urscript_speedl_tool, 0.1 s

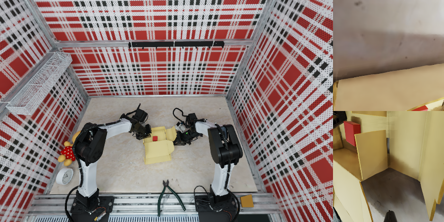R 43 834 430, -70 71 -9, 70 71 11, 0. L -120 859 502, 38 91 19, 89 -41 20, 0. Camera 875, -1 77 64, 100 1 0

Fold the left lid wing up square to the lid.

speedl(in_tool([0.009, -0.052, -0.027, -0.73, 0.05, 0.00]), a=5) # right
rq_move(255) # right
speedl(in_tool([0.000, 0.000, 0.000, 0.00, 0.00, 0.00]), a=5) # left
rq_move(255) # left
